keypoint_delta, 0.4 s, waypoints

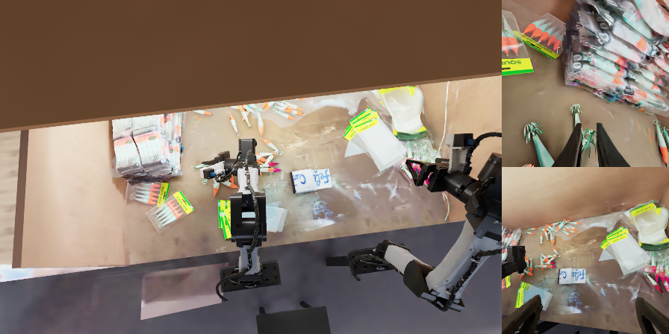R 452 825 254, -29 66 69, 95 28 13, 93. L -161 1163 346, -91 39 15, -8 -51 86, 16. Camera 1239, 0 96 28, 100 0 0

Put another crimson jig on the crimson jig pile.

R500500500500500500499500500 L467422488517539493519526523
